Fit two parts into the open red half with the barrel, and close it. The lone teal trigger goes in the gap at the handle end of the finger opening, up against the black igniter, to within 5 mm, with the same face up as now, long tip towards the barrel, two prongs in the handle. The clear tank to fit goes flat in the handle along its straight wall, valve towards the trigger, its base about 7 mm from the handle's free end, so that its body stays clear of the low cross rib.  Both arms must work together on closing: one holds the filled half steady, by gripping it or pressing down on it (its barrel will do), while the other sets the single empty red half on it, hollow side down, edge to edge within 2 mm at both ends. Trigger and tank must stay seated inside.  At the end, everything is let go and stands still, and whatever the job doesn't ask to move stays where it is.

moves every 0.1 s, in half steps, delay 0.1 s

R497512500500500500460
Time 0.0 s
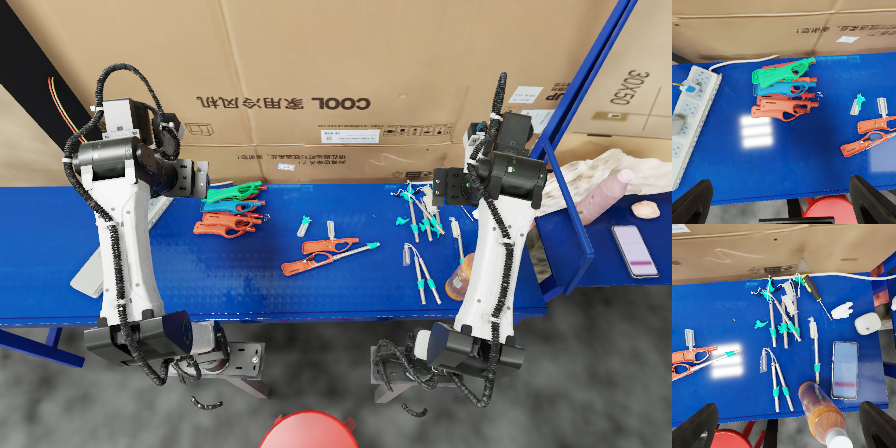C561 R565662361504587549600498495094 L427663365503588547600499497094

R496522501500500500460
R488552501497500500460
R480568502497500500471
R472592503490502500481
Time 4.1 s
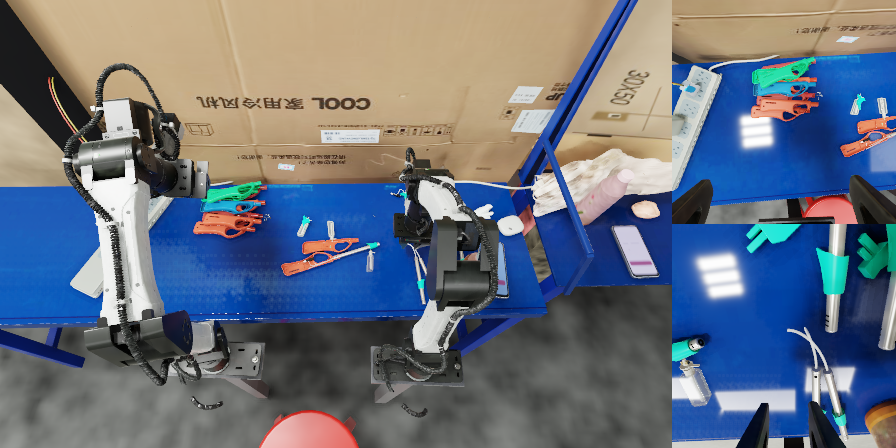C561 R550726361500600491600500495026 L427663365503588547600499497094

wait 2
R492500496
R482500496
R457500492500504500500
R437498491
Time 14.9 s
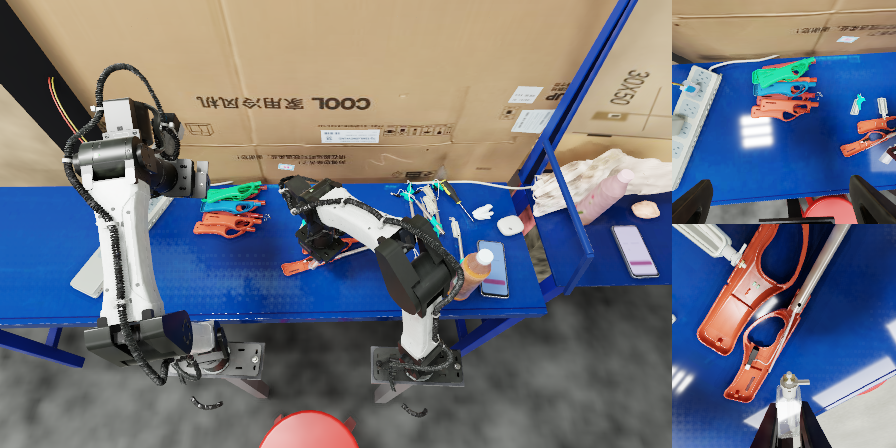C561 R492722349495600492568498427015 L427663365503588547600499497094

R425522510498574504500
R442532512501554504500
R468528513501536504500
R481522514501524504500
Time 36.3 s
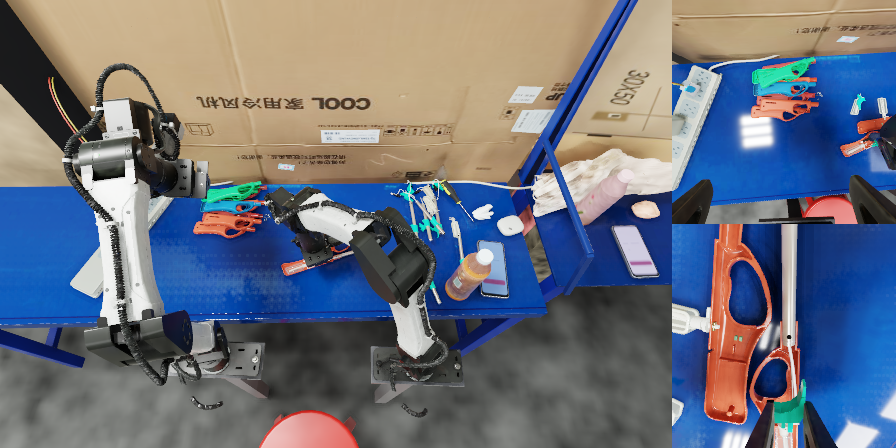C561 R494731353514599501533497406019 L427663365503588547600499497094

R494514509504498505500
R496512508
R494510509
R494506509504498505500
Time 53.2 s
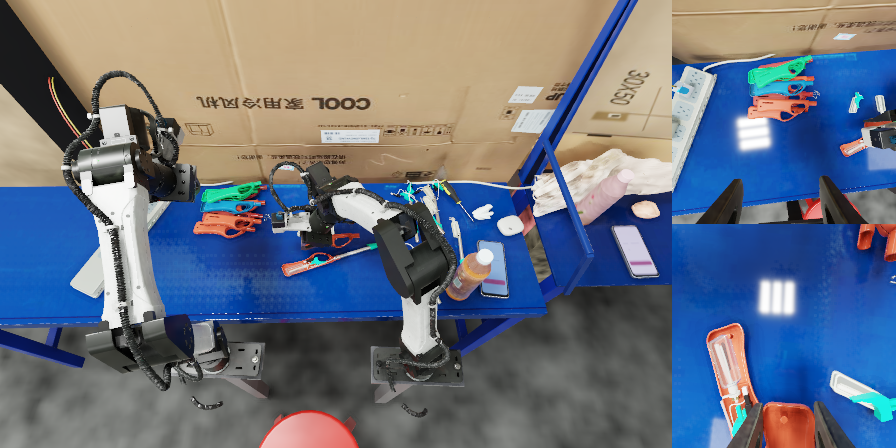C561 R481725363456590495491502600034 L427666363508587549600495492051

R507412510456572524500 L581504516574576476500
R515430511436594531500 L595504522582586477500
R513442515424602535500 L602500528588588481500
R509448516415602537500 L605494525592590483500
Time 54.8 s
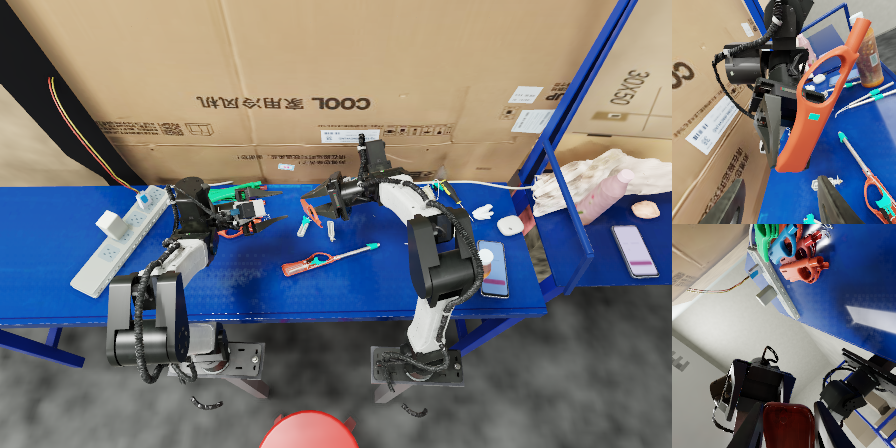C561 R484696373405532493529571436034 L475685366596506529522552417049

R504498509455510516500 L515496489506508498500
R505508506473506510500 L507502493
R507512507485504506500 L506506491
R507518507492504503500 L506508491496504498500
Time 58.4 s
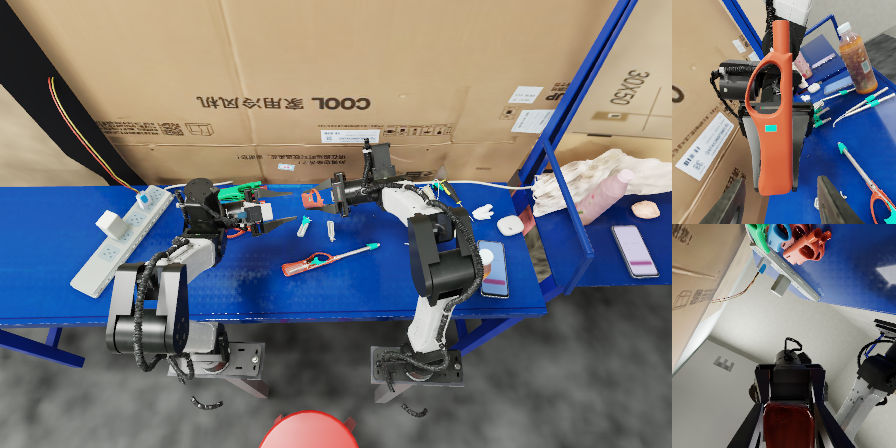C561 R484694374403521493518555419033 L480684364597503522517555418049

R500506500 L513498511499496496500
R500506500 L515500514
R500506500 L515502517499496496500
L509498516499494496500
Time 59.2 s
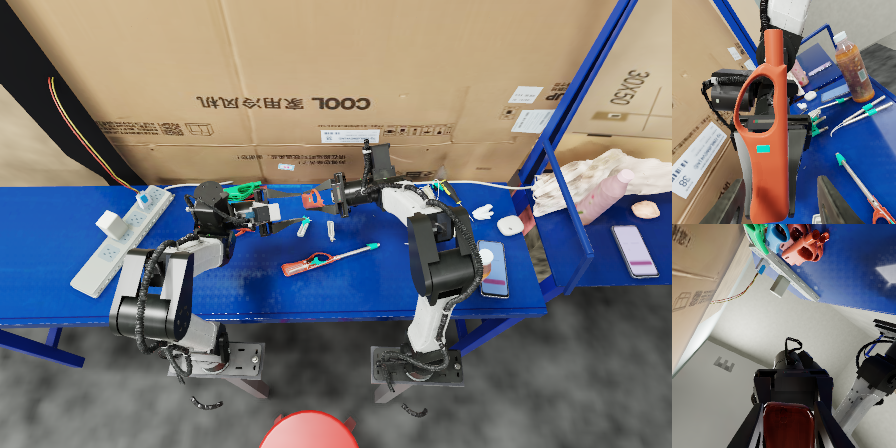C561 R484695374403521493518555418033 L485685364598500518515554417049

L510498520500490500500
L510496520502490499500
L511494522502490499500
L511494522502490499500
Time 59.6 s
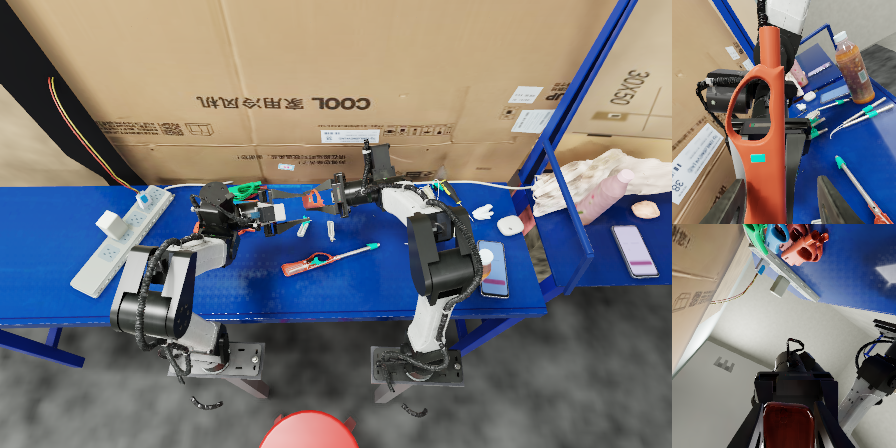C561 R484695374403521493518555418033 L488685364598500518515553417049

L506494523502490499500
L504492519502492499500
L501492519502494499500
L500492517502494499500
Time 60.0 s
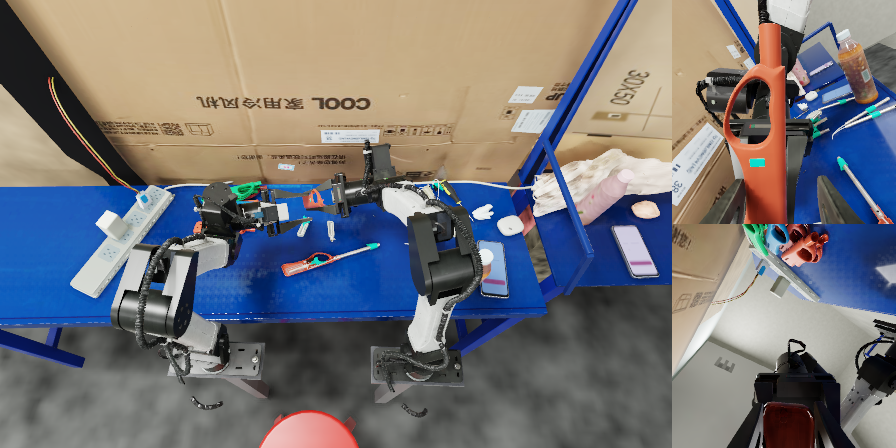C561 R484695374403521493518555418033 L489685365598500520517553417049

L500492517502494499500
L500492517502494499500
L500492517502494499500
L500492517502494499500
L500492517502494499500
L500492517502494499500
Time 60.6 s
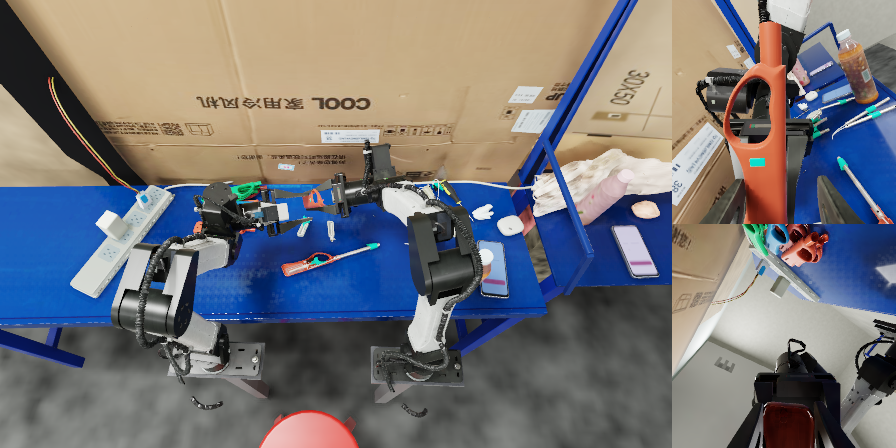C561 R484695374403521493518555418033 L489686365598500520517553417049

L501490514503494500500
L501490514503494500500
L501490514503494500500
L501490514
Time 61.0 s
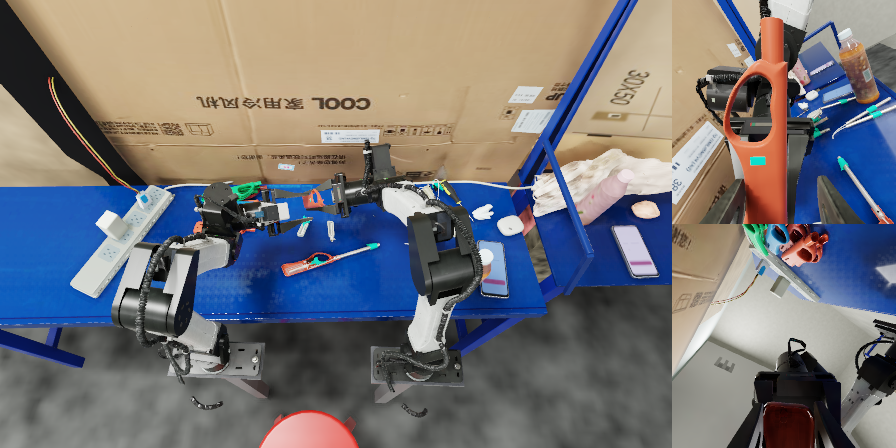C561 R484695374403521493518555418033 L489686365598500520517553417049

L501490514
L499490513
L499490513
L498490511
L498488511
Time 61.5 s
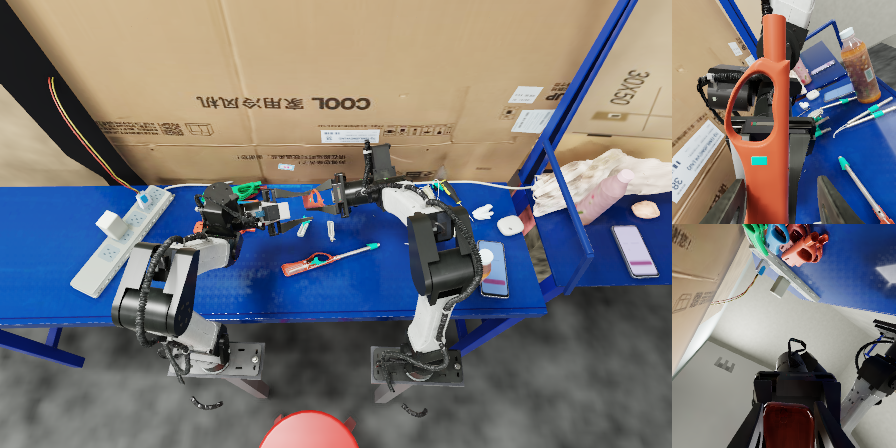C561 R484695374403521493518555418033 L489686366598500521518552417049

L500488510
L500488510
L500488510
L500488510
L499488508
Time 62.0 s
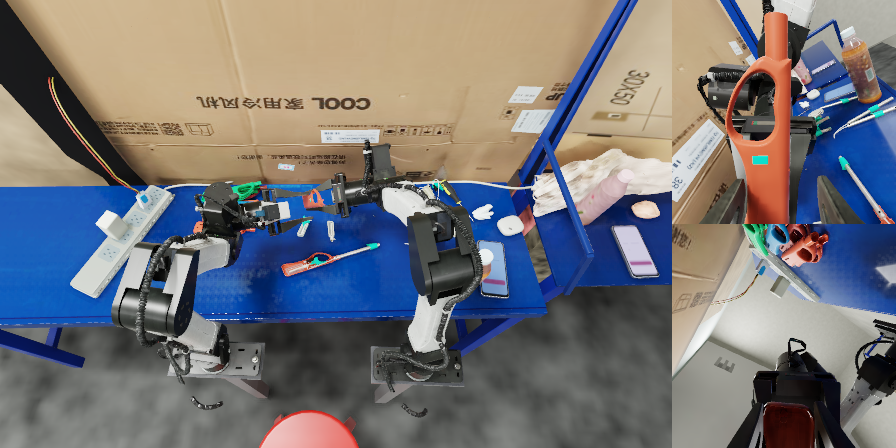C561 R484695374403521493518555418033 L489686366598501521518552417049

L500490507
L500494503
L498494501
L498494501
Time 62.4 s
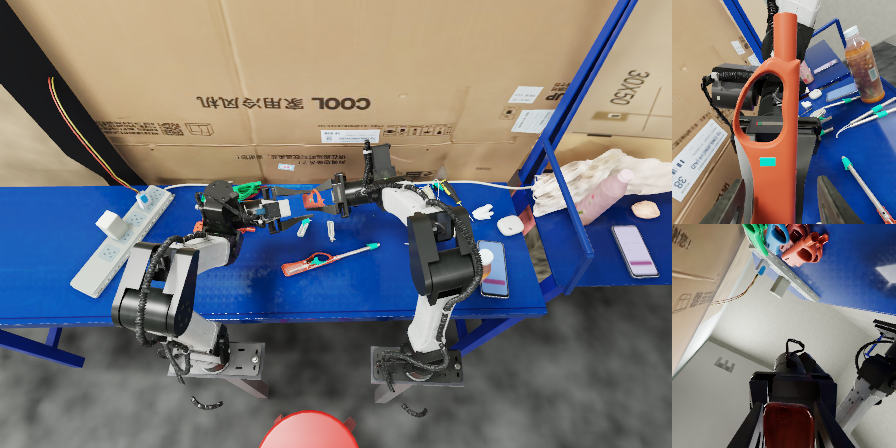C561 R484695374403521493518555418033 L489685367597500522519552417049

L500494503
L502494506
L501494504
L501496504
L500498503
L500498503
L500498503
L500498503
L500498503
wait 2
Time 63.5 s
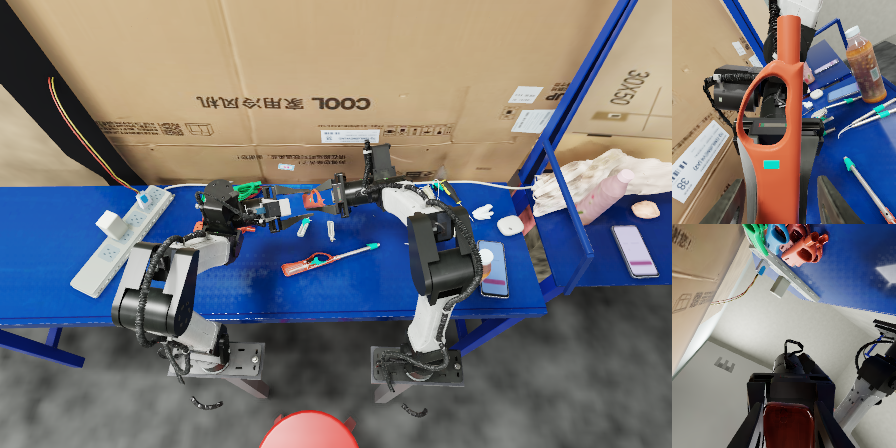C561 R484695374403521493518555418033 L489685367597500522519553417049

hold
hold
hold
L498500501500502500495
L498500501500502500495
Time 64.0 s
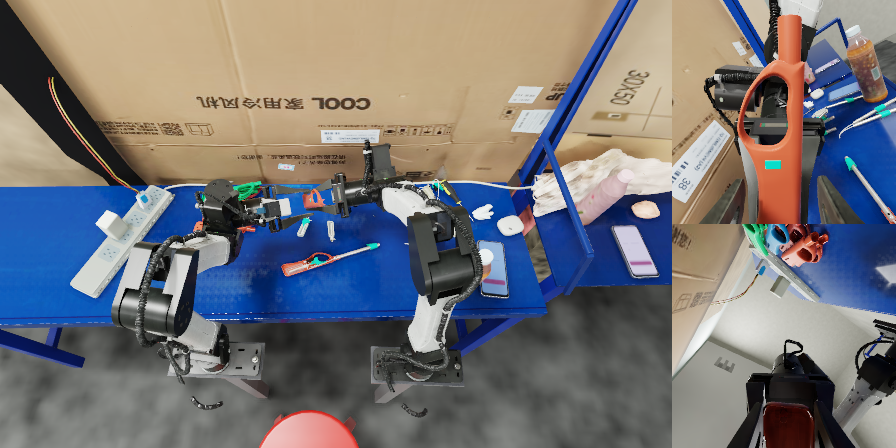C561 R484695374403521493518555418033 L489685367597500523519553418048

L500500500500502500492
L499504498497502500492
L499504498497502500492
L499504498497502500492
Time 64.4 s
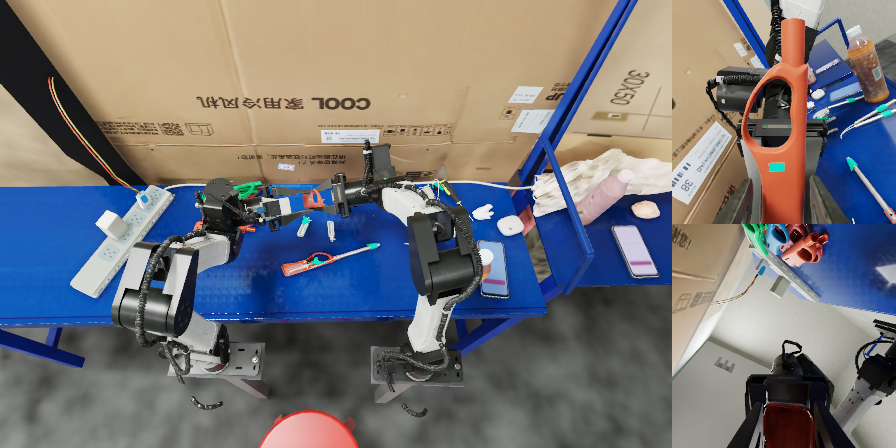C561 R484695374403521493518555418033 L489684368597500523519554418038

L499504498497502500492
L499504498497502500492
L499504498500500500492
L498504501500500500492
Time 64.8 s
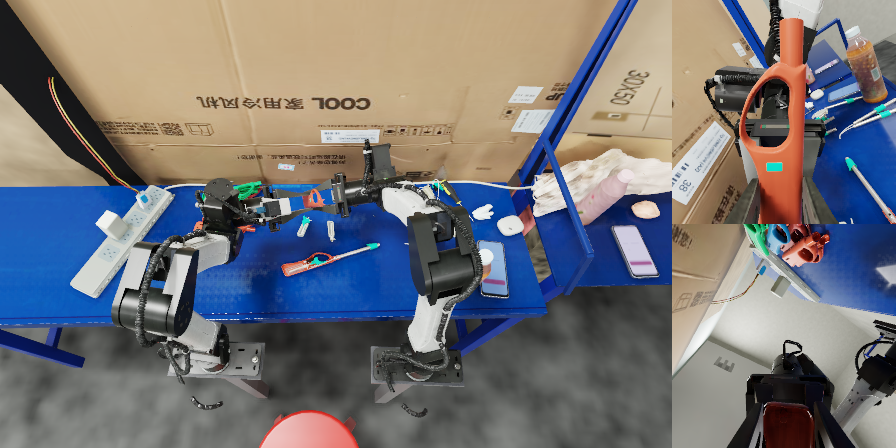C561 R484695374403521493518555418033 L489684367598500522519554418029

L497504500500500500495
L497504500499500498495
L497504500499500498506
L497504500
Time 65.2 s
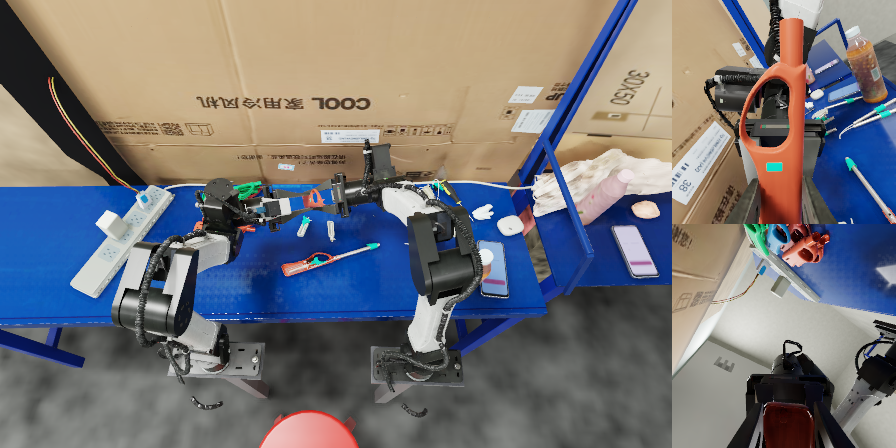C561 R484695374403521493518555418033 L489684367598500522519554418028

L498504501
L498504501
L497502500
L499502498
hold
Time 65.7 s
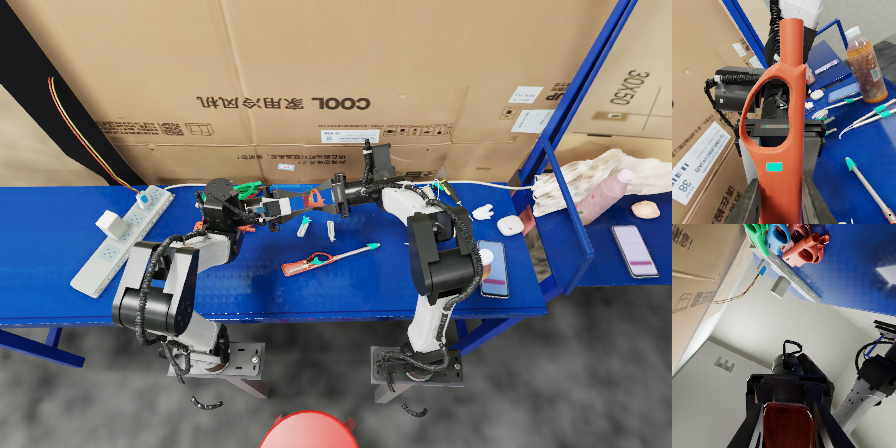C561 R484695374403521493518555418033 L489684367598500522519554418028

hold
hold
hold
hold
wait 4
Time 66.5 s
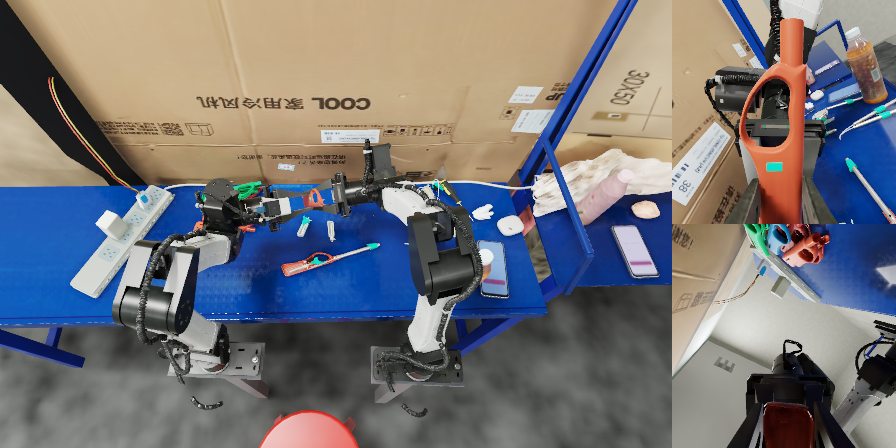C561 R484695374403521493518555418033 L490684368598500522519553418028

hold
hold
hold
hold
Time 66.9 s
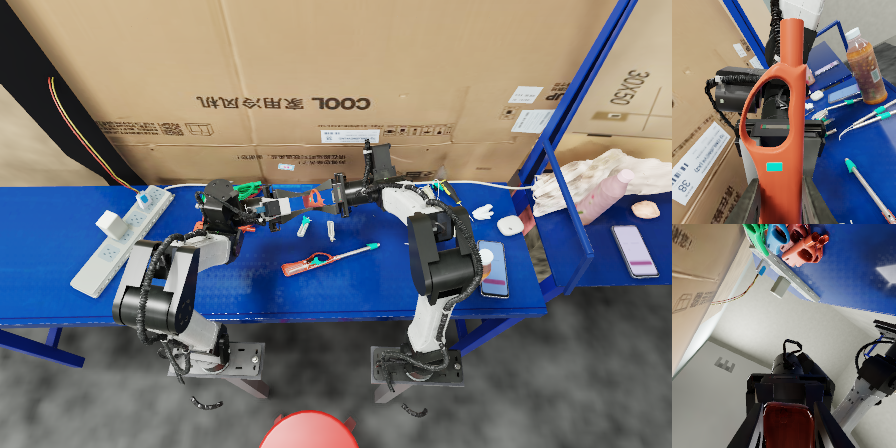C561 R484695374403521493518555418033 L489684367598499522519553417028

hold
hold
hold
R500500500500500500525
R500500500500500500525
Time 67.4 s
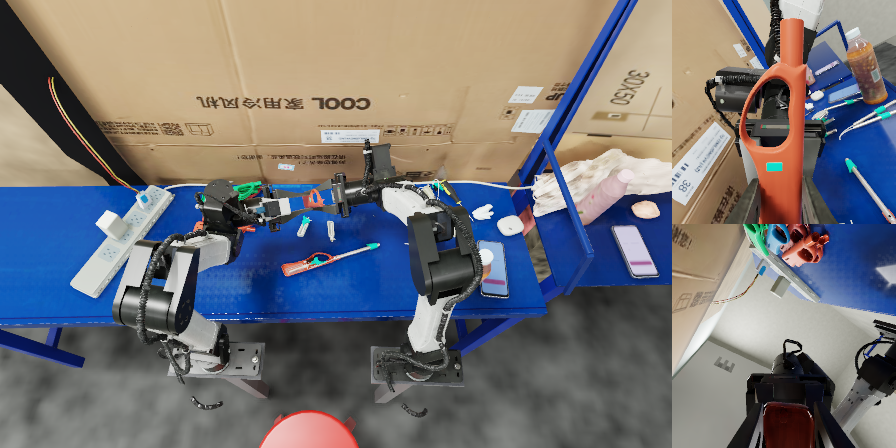C561 R484695374403521493518555418038 L489684367598499522519553417028

R503498500500500500515
R506498501
R517494503
R527490503
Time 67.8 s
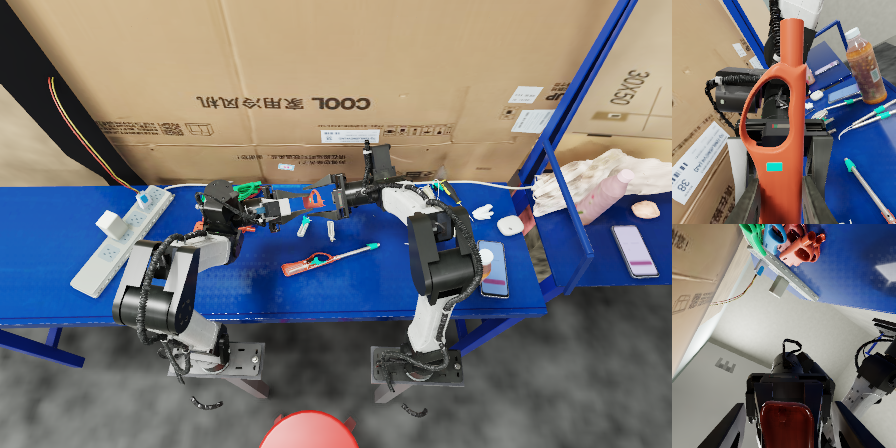C561 R485695374403522492518553417057 L489685367598499522519553417028

R562486507 L490502500497498502500
R591490506 L480504497494496502500
R610514495495510479500 L477514492474486509500
R613546472483518460500 L473520490456476514500
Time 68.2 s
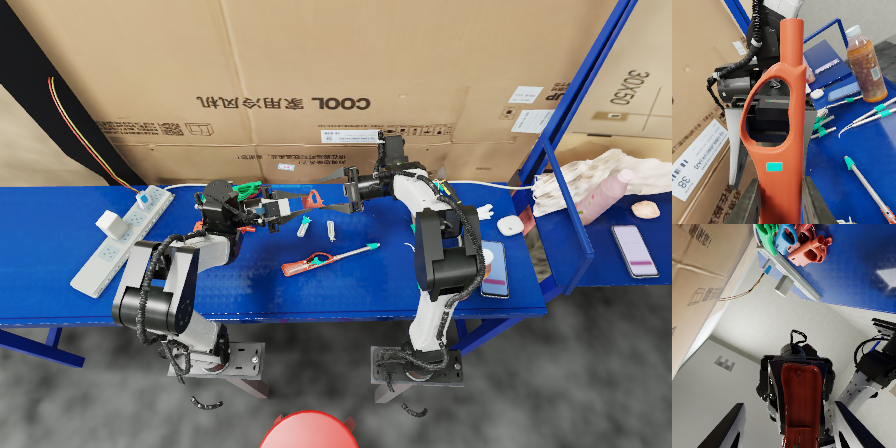C561 R494691377403522496517557420057 L488685367597501523520552417028

R594574449471524429500 L476536488433464531500
R579580445472528407500 L476562490417456545500
R569578445475528390500 L475586493408454564500
R569582452475530380500 L476596488403456578500
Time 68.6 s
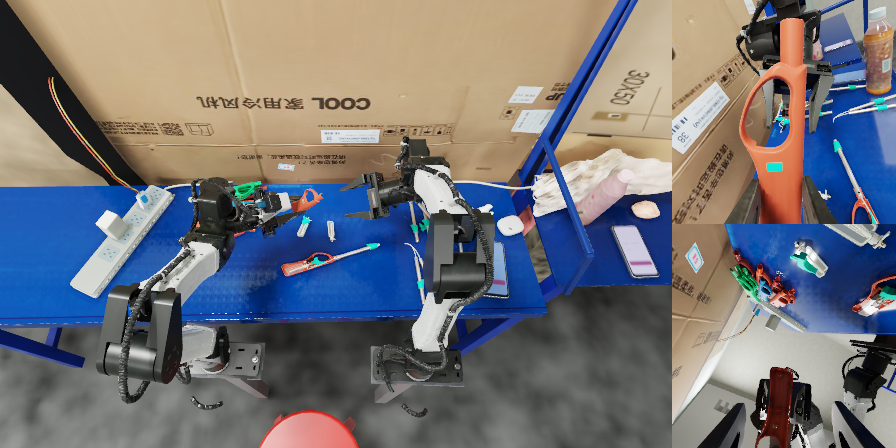C561 R508698374413549504521544413057 L485687367591519538530535411028

R567596456473526374500 L474606474406462592500
R574602459474526368500 L467608465413470602500
R581596469482520372500 L459618460421480609500
R585588478488516378500 L450616455428488612500
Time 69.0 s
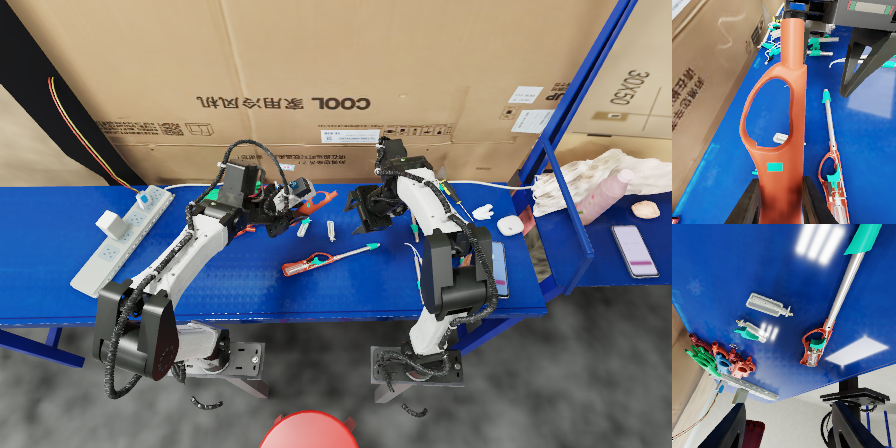C561 R512709367452588501534520408057 L485698368566567535536512408028

R579592487492514407500 L450610455441496602500
R573596492494512430500 L451598459453502588500
R563576494497510455500 L457588464469502559500
R548564498499508468500 L467576475481500536500
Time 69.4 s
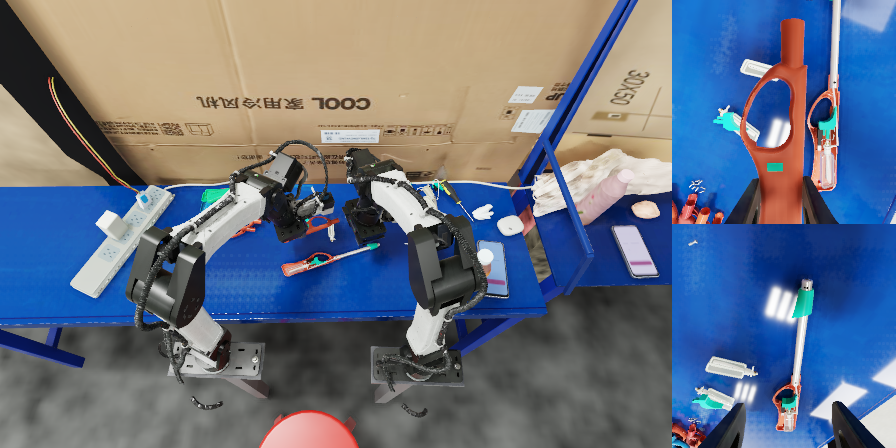C561 R518720363487599498536502407057 L482716364526596512533502406028

R534542505504506478500 L478552484490498517500
R528530504504504482500 L489544485494498509500
R527526503501504484500 L499528491
R526524498500504483500 L504516495
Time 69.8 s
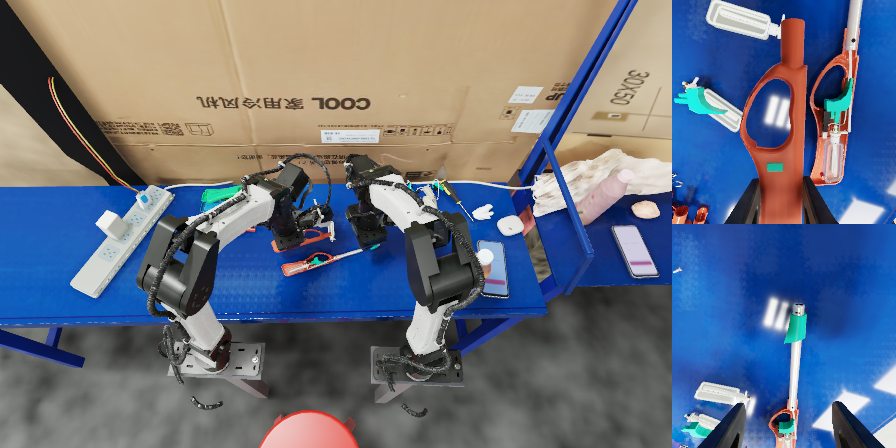C561 R520724364492600499535502406057 L477725362515599507533502406028

R526522498498504484500 L506508495
R525522497498502484500 L505508494
R526522498498504484500 L504508492493500500500
R525522497498502484500 L505508489493500500500
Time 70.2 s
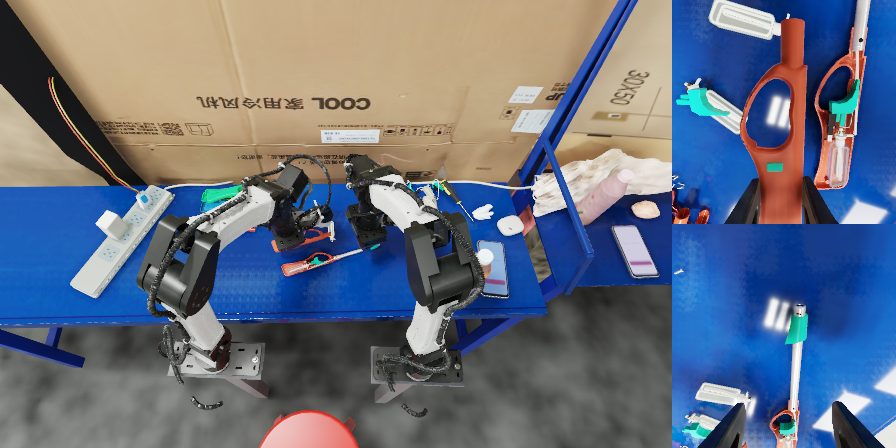C561 R520724364492600499534502406057 L477725362515599508533503406028

R525522497498502484500 L505508489493500500500
R525522497498502484500 L505506489493500500500
R525522497498502484500 L505506489493500500500
R525522497498502484500 L505506489493500500500
R522520496499502486500 L505506489493500500500
R518514497500502490500 L505506489493500500500
R510506500501502494500 L504504492
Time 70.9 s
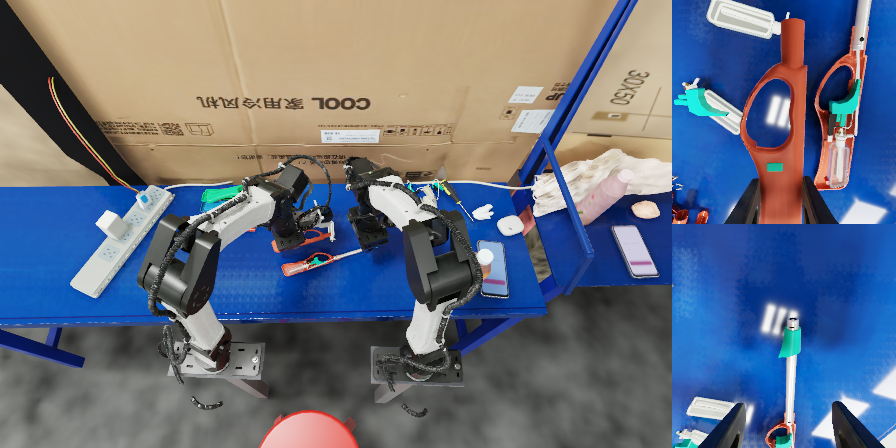C561 R522727363497600498534499406057 L477726362514599508533503406028

R507502503 L505500494
R504502502 L504498495
R504502502 L505496496
L505496496
R503502500 L505496496
L505496496
L505496496
L505496496
L503496498
L503496498
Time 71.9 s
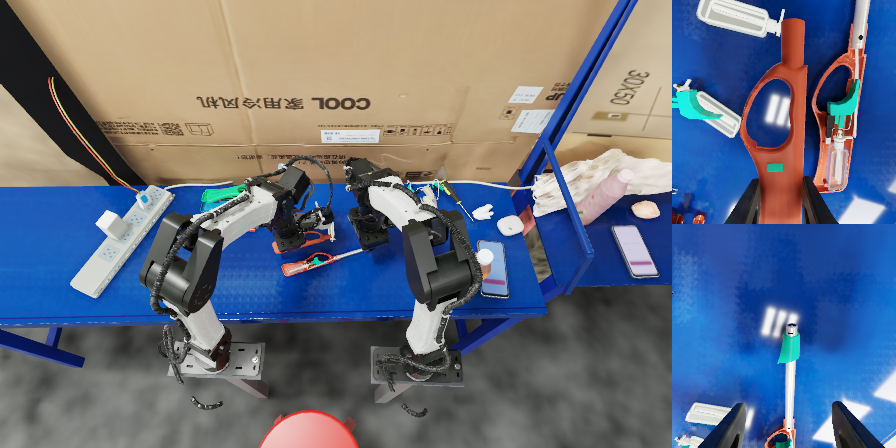C561 R523727364498600498534499406057 L478727362514599506533502405028

L503496498
L504494499
L504494499
R502506499500500500494 L503496500
R499512498500500500494 L503494500
R499516498500500500489 L503494500
